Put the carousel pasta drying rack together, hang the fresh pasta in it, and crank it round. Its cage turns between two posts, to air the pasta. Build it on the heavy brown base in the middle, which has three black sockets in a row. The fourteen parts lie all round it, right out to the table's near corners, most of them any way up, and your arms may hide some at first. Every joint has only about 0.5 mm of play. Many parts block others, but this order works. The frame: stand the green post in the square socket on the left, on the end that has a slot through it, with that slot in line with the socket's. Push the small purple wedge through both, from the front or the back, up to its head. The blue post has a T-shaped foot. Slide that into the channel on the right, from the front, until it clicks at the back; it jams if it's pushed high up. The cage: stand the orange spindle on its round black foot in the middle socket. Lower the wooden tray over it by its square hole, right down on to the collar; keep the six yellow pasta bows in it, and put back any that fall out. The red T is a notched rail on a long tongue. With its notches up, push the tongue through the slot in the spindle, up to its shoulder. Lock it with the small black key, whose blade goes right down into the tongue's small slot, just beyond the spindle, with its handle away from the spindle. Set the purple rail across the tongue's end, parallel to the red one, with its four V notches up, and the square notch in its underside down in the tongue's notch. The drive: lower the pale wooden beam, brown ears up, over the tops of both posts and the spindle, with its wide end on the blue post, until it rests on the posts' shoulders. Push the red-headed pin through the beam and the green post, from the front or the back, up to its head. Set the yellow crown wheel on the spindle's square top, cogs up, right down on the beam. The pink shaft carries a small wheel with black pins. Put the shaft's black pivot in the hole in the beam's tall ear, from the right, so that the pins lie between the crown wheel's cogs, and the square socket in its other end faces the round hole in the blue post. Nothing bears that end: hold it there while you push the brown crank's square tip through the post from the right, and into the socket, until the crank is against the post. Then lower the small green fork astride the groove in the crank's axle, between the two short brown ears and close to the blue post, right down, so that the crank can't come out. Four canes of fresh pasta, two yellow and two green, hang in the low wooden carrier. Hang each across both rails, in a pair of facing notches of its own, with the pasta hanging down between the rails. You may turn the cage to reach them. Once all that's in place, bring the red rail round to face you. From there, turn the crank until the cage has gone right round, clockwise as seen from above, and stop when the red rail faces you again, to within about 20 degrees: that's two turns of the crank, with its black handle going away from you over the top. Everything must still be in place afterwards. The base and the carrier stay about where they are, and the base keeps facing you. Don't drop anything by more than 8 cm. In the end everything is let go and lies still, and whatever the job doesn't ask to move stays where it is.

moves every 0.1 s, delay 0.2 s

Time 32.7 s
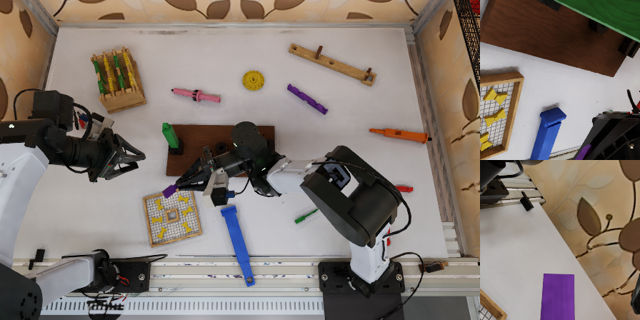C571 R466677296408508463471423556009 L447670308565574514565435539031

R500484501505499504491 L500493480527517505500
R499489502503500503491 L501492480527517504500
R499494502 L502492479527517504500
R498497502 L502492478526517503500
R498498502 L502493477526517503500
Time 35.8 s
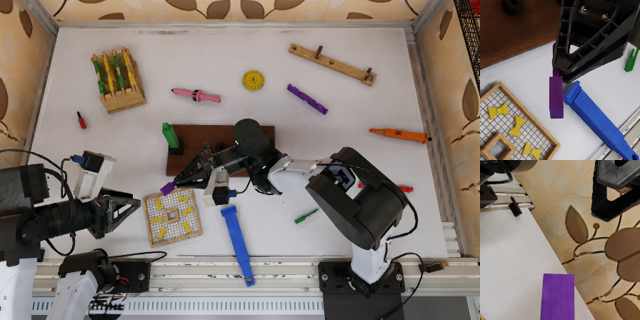C571 R466672296407506463474419552009 L452661285573560534568447449031

L510511521499492502500
L508508522501491502500
L507506521502492502500
L508508518501494502500
L504505515501494502500
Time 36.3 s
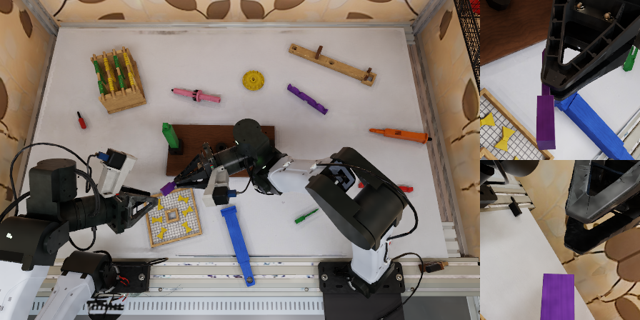C571 R466672296407506463474419552009 L458667288573561532568445451031

L503505514501494502500
L503505512501495502500
L504507511501496502500
L503506511501496502500
L503506510501496502500
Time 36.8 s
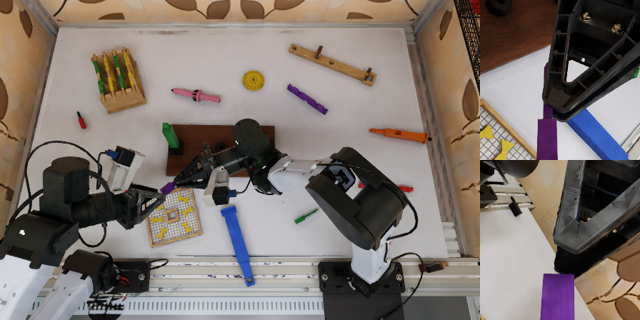C571 R466672296407506463474419552009 L461669290572561533568445451031

L504506509501497502500
L503505509501497501500
L501503509500496501500
L500501508501496502500
L499500507501497502500
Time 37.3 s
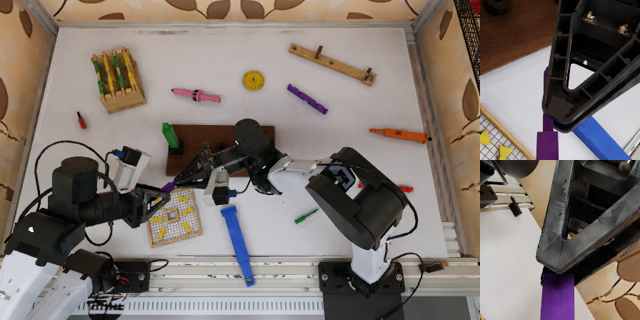C571 R466672296407506463474419552009 L462671291572561532568445452031

L499500507501497502500
L498500507501497502500
L499500506501497501500
L500499504
L500498502
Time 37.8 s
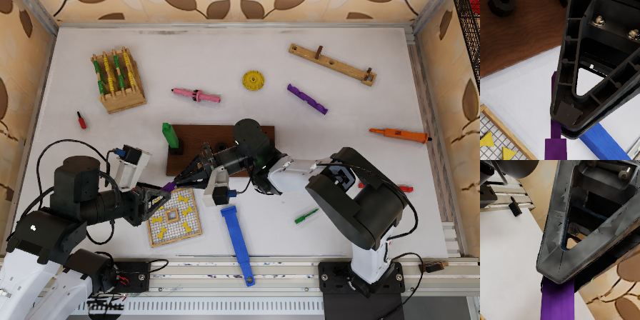C571 R466672296407506463474419552009 L462672292571562534570446453031

hold
hold
hold
L500499500500500500469
L500499500500500500469
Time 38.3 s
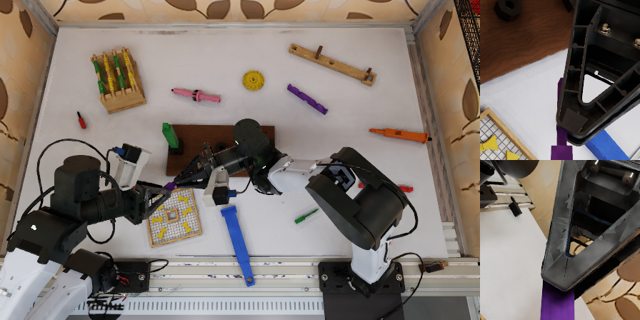C571 R466672296407506463474419552009 L462671293570562535571446454031

L500499500500500500488
L500499500500500500491
L500499500500500500491
L500499500500500500491
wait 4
R501501500500500500514
R501501500500500500513
R501501500500500500511
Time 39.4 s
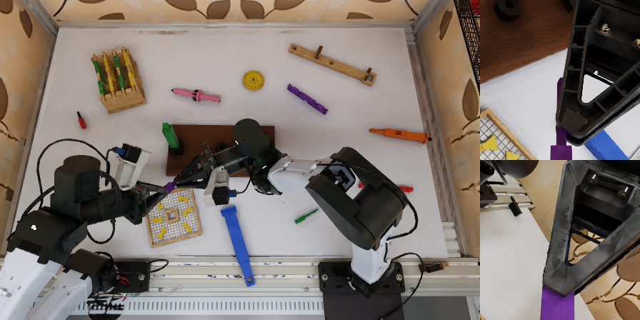C571 R466672296407506463474419552011 L462671293570562535571446454009

hold
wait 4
R509499504
R519499508
R531499514
R538496518501500499500
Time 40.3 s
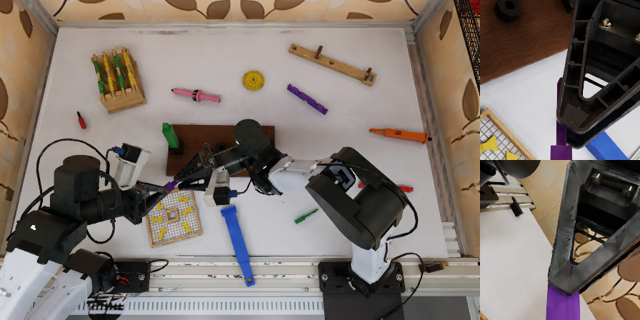C571 R468673297407506463473420553021 L462671293570562535571446454009

R536498522499502497500 L500495503503497503491
R530500525498504494500 L499490506506493505491
R519500516498502495500 L499490506506493505491
R514506519497504492500 L496491511507488506491
R513508524496506491500 L493492514509484508491
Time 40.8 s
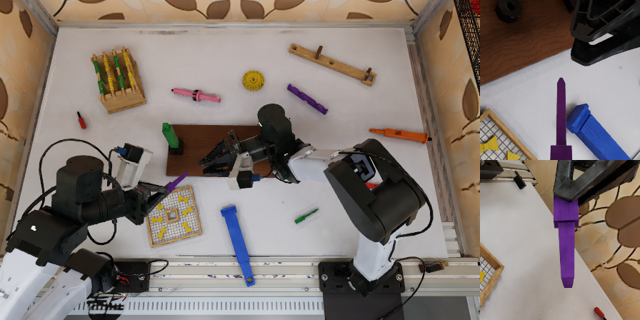C571 R481677308405510469473424558022 L463670292567564537573450453009

R511506523497506491500 L494492514508485508491
R515511525495508489500 L492494518511481509491
R518517524494508487500 L490497522513478510491
R519518521493507486500 L491505523515477511491
R519518518493506487500 L489510525516475511491
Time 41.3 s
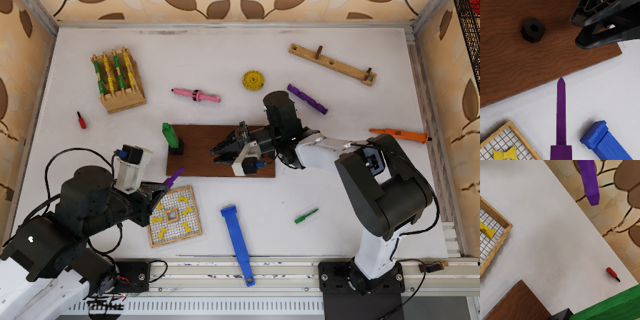C571 R486681316405519476469430564022 L463667294555566551583464458009

R515516510493504489500 L486519526515474511491
R511514504494502491500 L485524524514475510491
R507508501496501494500 L486524522513477508491
R503503501498500496500 L488521520513479506491
R502500501 L490521518513481505491
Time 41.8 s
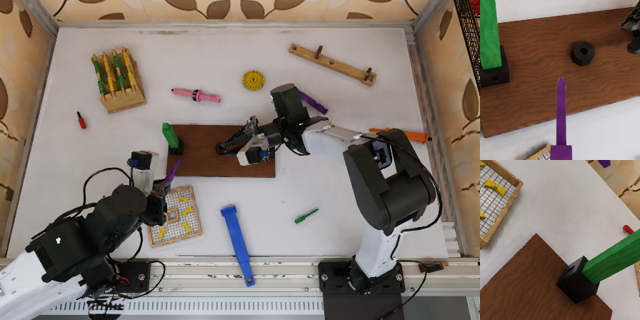C571 R491687321406529480466438571022 L462674299533564570594483471009

R501499502 L490523516513483505491
R501498503 L490523515512484504491
R500498503 L491522514512485504491
R500498503 L492517512511487502491
L493515510511489501491
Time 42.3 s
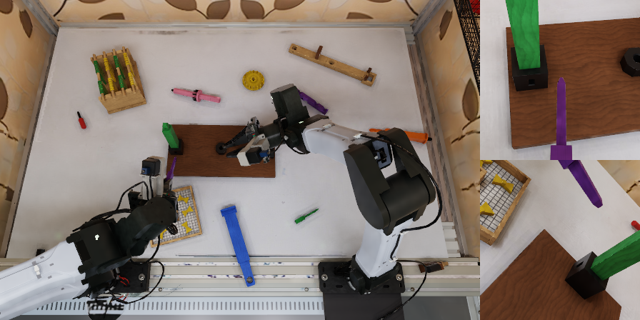C571 R492687321407530479464439571022 L460685303515559579599495485009

L492511508510490500491
L493510507509491500491
L492511506507492500491
L492513504506493501491
L490518504505493501491
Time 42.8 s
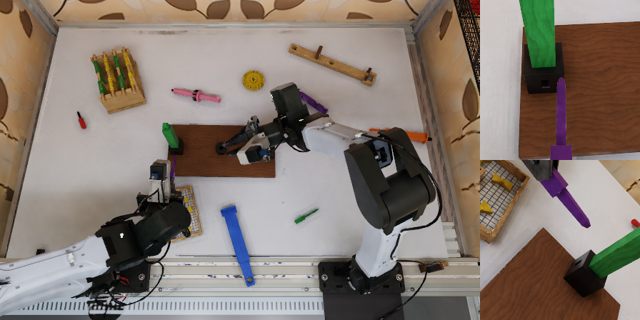C571 R492687321407531479464440571022 L461691305507554584600500492009

L490522504504494501491
L490517504504495500491
L491513505504496499491
L493510506504496498491
L491510506504496500491
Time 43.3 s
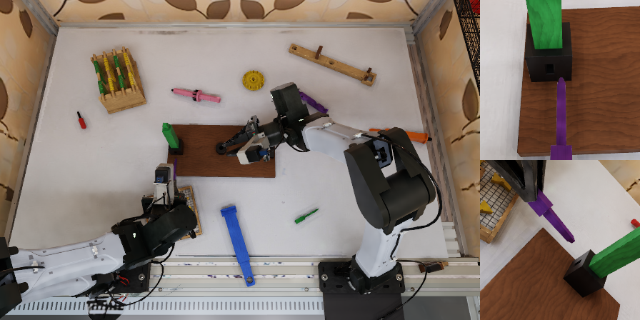C571 R492687321407531479464440571022 L460698306505553585600501494009

L490511505503497501491
L490510505503497501491
L490510506502497502491
L491510504502498502491
L491510504
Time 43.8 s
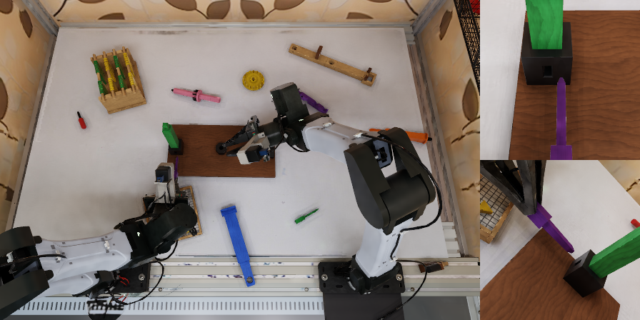C571 R492687321407531479464440571022 L460702308504551586600499496009

L491510503
L491509502
L492507500
L492505499
L490506498
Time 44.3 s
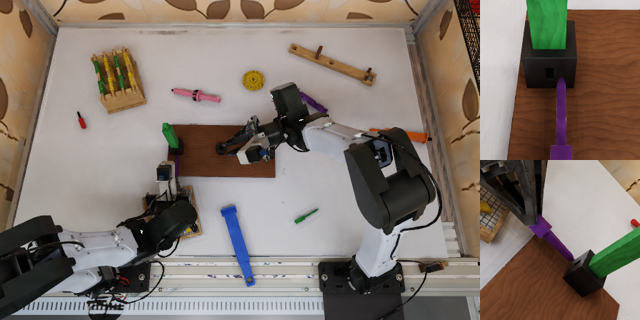C571 R492687321407531479464439571022 L461703310504549587600498497009

L489506497499499503491
L489507497499499503491
L490506498499499503491
L495503499
L498501500
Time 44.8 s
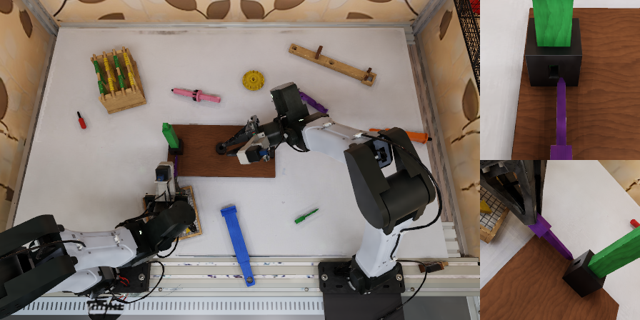C571 R492687321407531479464439571022 L459704309503550587600500497009

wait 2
L500500502
L500500503501500500491
L500500504
L501500504501500499491
L502499503
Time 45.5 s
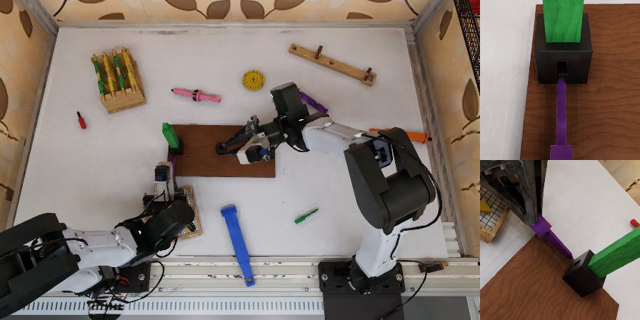C571 R492687321407531479464439571022 L458705310502550587600501498009

L502499502
L502499501
L502499501
L502500501
L502500501
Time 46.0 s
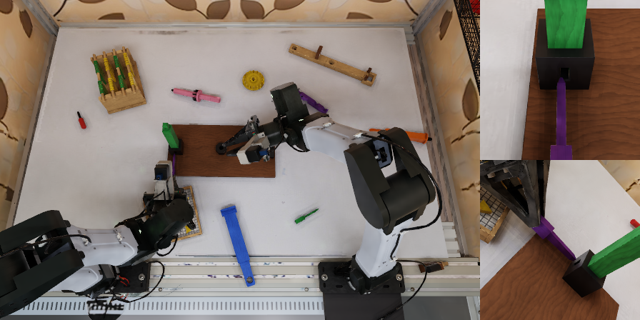C571 R492687321407531479464439571022 L458705311502549587600500498009

hold
L501499501
L501499502
L501499502
L501499502
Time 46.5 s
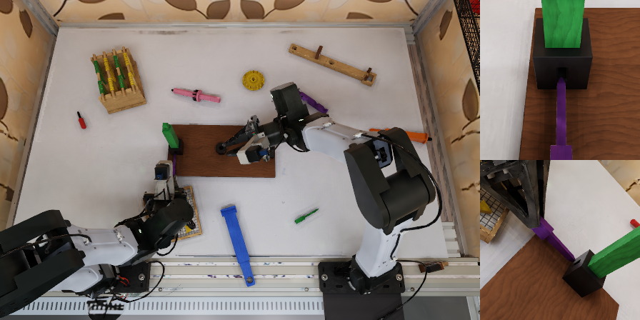C571 R492687321407531479464439571022 L458705311502549587600500497009

L501499503
L501499504
L502499505
L502499505
L503498506
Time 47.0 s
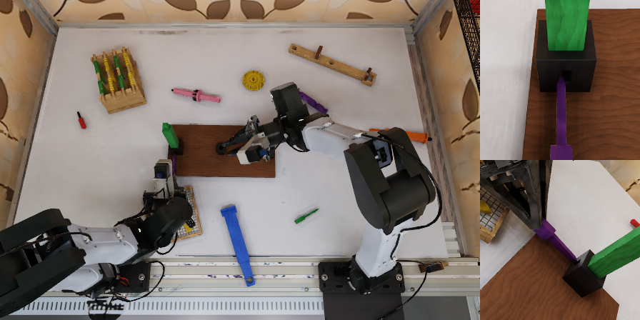C571 R492687321407531479464439571022 L458705312502550587600500498009

L502497505
L502497505
L501498504
L501498503
L501498502
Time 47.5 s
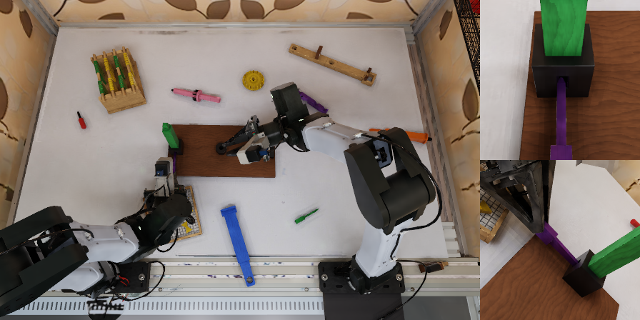C571 R492687321407531479464439571022 L458705313503550587600500497009

L501498502
L501498502
L501498502
hold
hold
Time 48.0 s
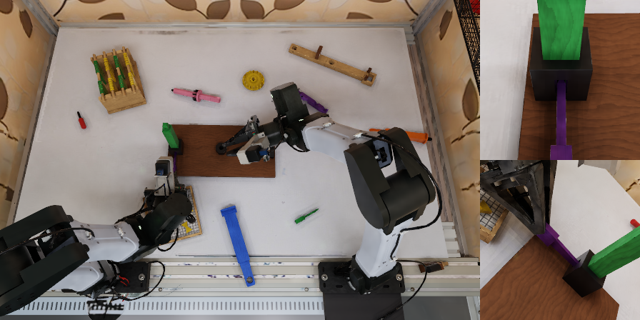C571 R492687321407531479464439571022 L459705313503550587600500497009

hold
L500499502
L500499504501499500491
L501499509
L501499512
L501499514
L501499515
L501500514
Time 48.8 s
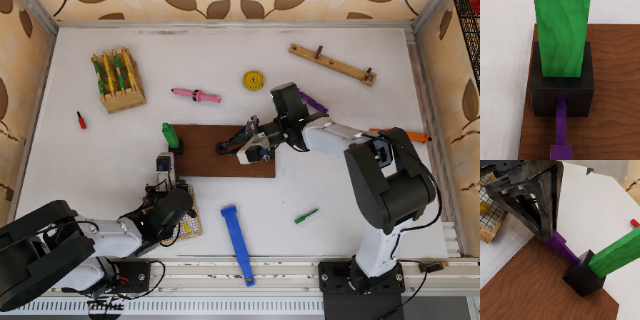C571 R492687321407531479464439571022 L459704317501549587600500499009

L501500513
L501499510501501499491
L501498509
L501496507502500498491
L501494506503500498491
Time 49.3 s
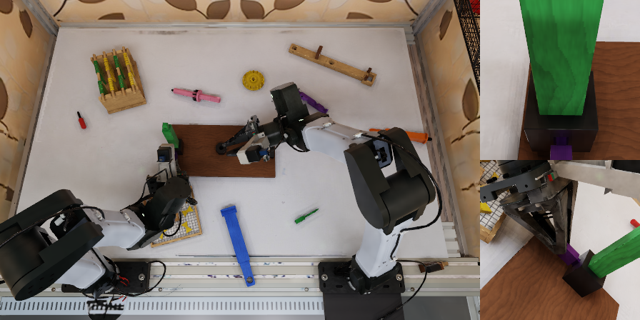C571 R492687321407531479464439571022 L459705322501549587600500499009

L502492506504499497491
L502490507504499496491
L503489507505498496491
L503488508505498495491
L503488508505498495491
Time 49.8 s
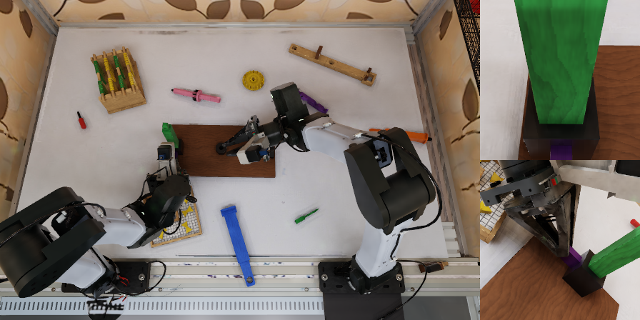C571 R492687321407531479464439571022 L459705323501549587600500498009

L503488508505498495491
L503488508505498495491
L503488508505498495491
L503488508505498496491
L503489508505498496491
L503489507505498496491
L503489507505498496491
L503489507505499496491
L503489507505499496491
L503489507505499496491
L503489506504499496491
L503489506504499496491
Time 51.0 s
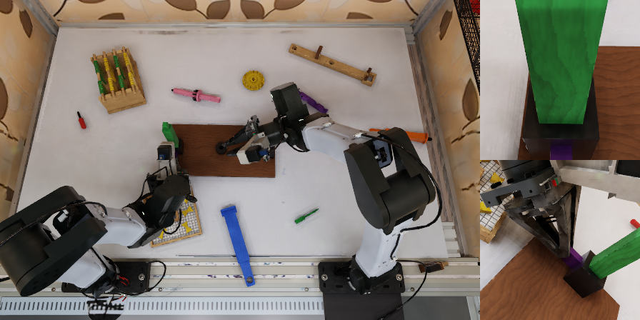C571 R492687321407531479464439571022 L459705323501548588600500498009

L503489506504499496491
L503489506504499496491
L503489506504499496491
R506499499498504500500 L503489506504499496514
R511498499496508499500 L503489506504499496512
R518496498493513498500 L503489506504499496510
R521488500493517498500 L500502496
R518483503496516499500 L496514477493503507500
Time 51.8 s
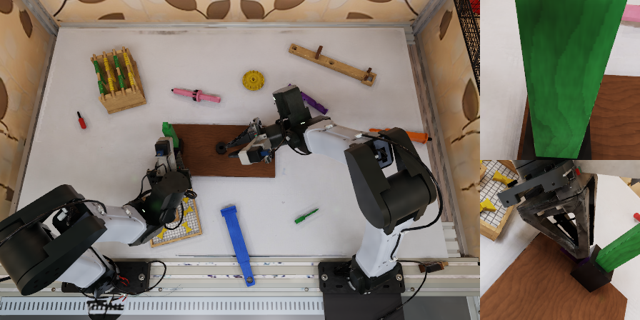C571 R495690320407531482467445577022 L461699327502540591600492501021

R515483505498515499500 L494517464490504510500
R509488505499510499500 L495511458489503509500
R505492504500506499500 L494506458489501508500
R502494503502504500500 L494505463487498508500
R501494502502503500500 L495508466484496509500
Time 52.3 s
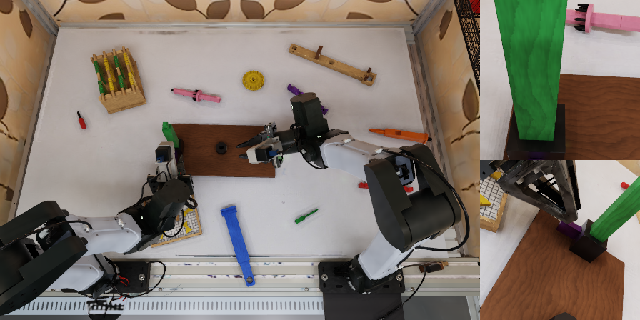C571 R500686321406533494478451585022 L463695319506542591600492497021

R501494501503502500500 L499508469481495509500
R501494500503501500500 L501508469480495509500
R501494500503501500500 L501508465478494509500
R501496500 L501507462477493510500
L503506458475492509500
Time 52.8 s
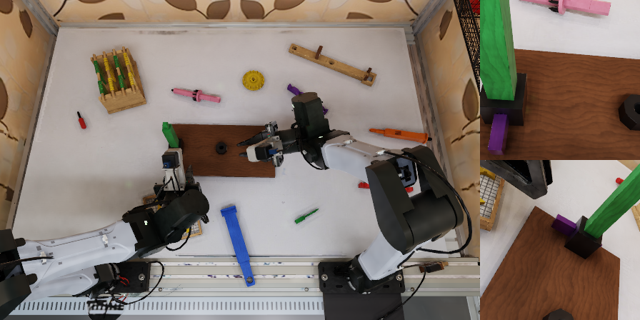C571 R500685321406533496480450584022 L471689311507553584599488500021

L503509455473492510500
L494515460476493511500
L493516459475493512500
L495516457474493512500
L498513460476494511500
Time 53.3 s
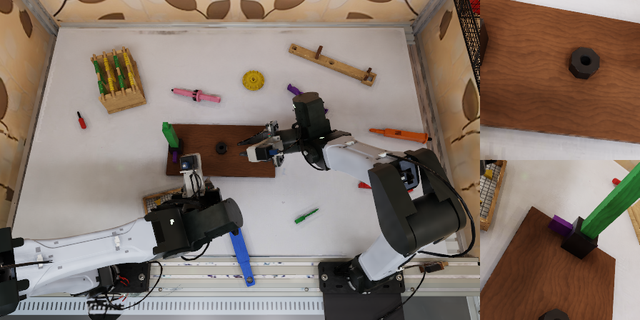C571 R500685321406533497480450584022 L482685300505570571599485508021

L501513458476494510500
L499515456475493510500
L496515461478494511500
L497517460477494510500
L496518460477494511500
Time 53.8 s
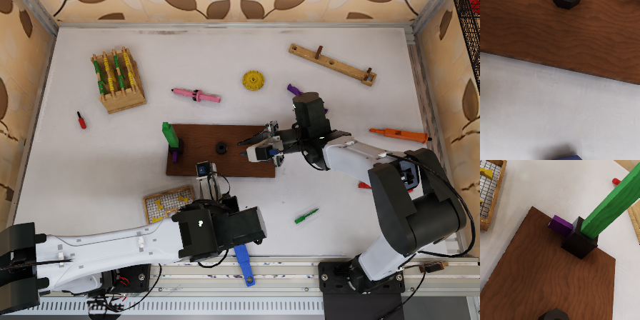C571 R500685321406533497480450584022 L493684289504584554597484516021

L493516466481496511500
L493516466482496511500
L490516468483496511500
L492516469484496511500
L491516472485497511500
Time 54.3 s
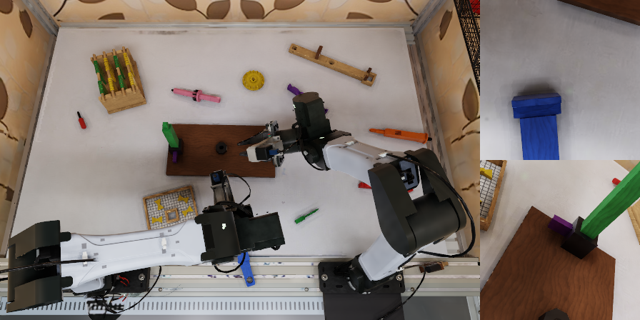C571 R501685321406533497480450584022 L499686281504592538596486523021

L488515475487498512500
L486514477488498512500
L485513479489498512500
L483512480490499512500
L483512481491499512500
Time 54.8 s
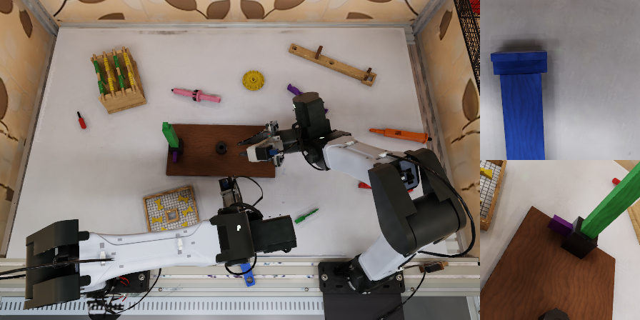C571 R501685321406533497480450584022 L504689276505596528596487527021

L483512481491499512500
L483512482492499512500
L481511484493499512500
L479510486494499512500
L479509487494500512500
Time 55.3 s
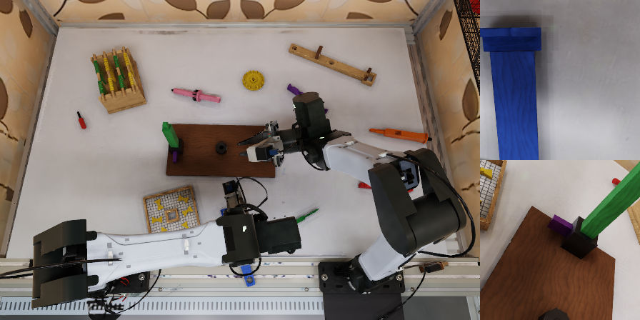C571 R501685321406533497480449584022 L506690273505597524595488528021

L479509488495500512500
L479509488495500512500
L480508490496500512500
L482505493497500510500
L485502496498500507500
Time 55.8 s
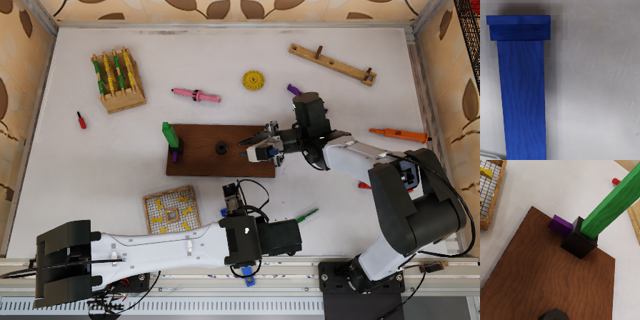C571 R501685321406533497480449584022 L504692271501598521596493529021

L489500498499500505500
L493500499
L496500500
hold
hold
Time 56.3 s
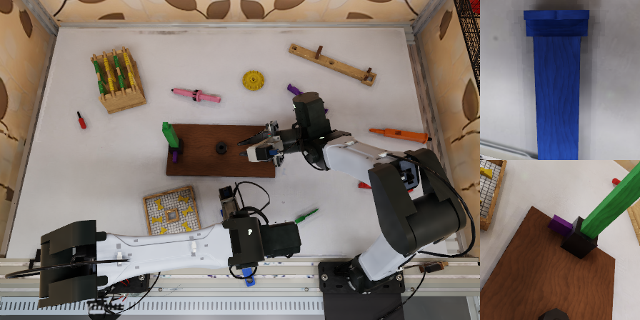C571 R501685321406533497480449584022 L500692270495598519596500529021

hold
hold
L498505510500500500527
L495510520500500500527
L493519528500500499514
L491524533
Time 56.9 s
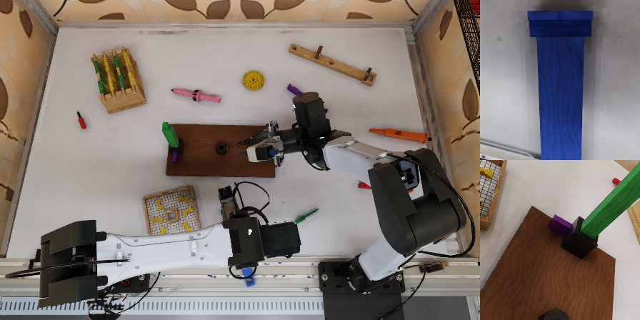C571 R501685321406533497480450584022 L500693271494598519596500529048

L496520524
L501520517501503497500
L504521513501503497500
L502521511
L502520510
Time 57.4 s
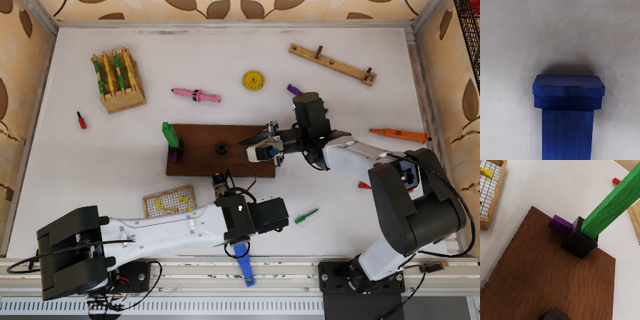C571 R501685321406533497480450584022 L496700279494598518595500530048

L502518508
L502517506
L501516506
L501515506
L500515506
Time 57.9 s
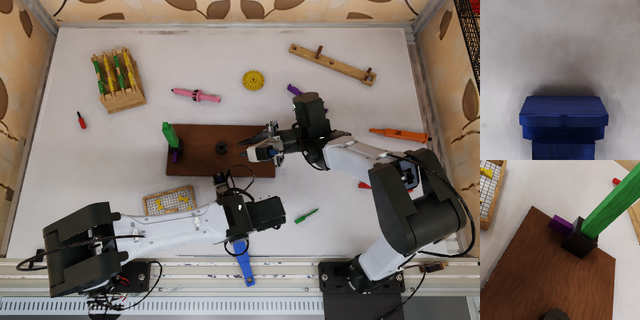C571 R501685321406533497480450584022 L497705281495598519595499530048

L500512505
L500512505
L500512505
L499511505
L498509504
